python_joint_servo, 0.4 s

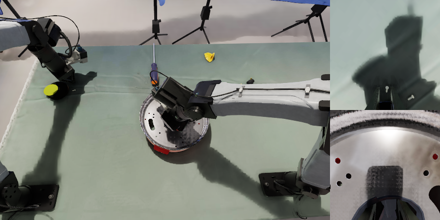R joints 60 117 81 -34 6 16, 242 -38 25, 26 24 -94, 68 -73 0, 33. L joints -7 127 98 -58 4 40, 433 361 18, 5 -8 -100, -73 -68 1, 17. Camera -9 12 589, 45 -5 -89, -5 -100 3
right.servo_j([1.052, 2.051, 1.420, -0.594, 0.106, 0.281])
right.gripper.move(0.033)
left.servo_j([-0.118, 2.215, 1.714, -1.007, 0.071, 0.694])
left.gripper.move(0.017)

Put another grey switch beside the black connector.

right.servo_j([1.054, 2.050, 1.418, -0.600, 0.108, 0.282])
right.gripper.move(0.000)
left.servo_j([-0.118, 2.215, 1.719, -1.007, 0.071, 0.694])
left.gripper.move(0.019)
